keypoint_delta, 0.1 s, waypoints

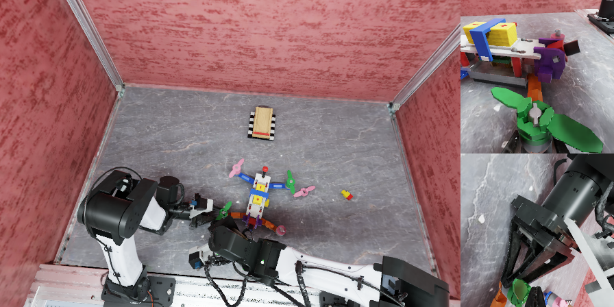R -38 738 161, -49 67 56, -39 -74 54, 0. L -28 801 205, 97 22 -4, -5 2 -100, 27. Camera 827, 1 88 47, 100 -1 0

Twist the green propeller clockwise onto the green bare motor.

R541491481519520488506504503 L499503493498494471505497506
